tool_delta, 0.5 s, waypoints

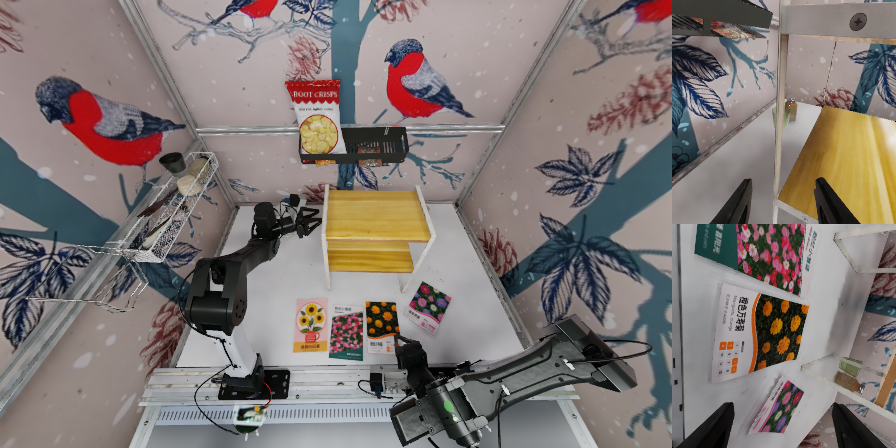R 172 686 121, -20 67 71, -16 -74 65, 65. L -66 562 514, 91 3 41, 41 -6 -91, 45. Camera 796, 0 76 65, 100 0 0

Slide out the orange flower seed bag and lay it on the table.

R490502499500497499501 L510499501501503505501
